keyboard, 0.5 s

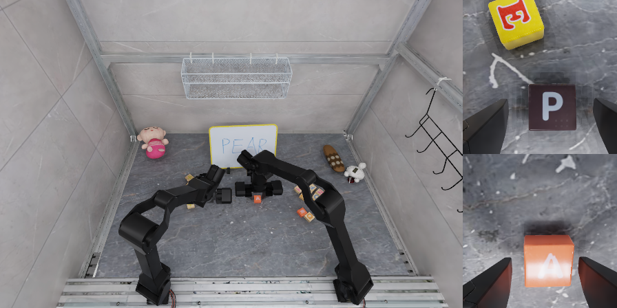R 115 841 469, 3 100 -3, 100 -3 3, 41. L -87 838 467, -2 91 42, 100 1 2, 53. Camera 864, 1 76 64, 100 -1 0

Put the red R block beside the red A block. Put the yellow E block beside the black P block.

R> d20 r11 s7 q3 L> a2 r16 w6 k3 q2 x1
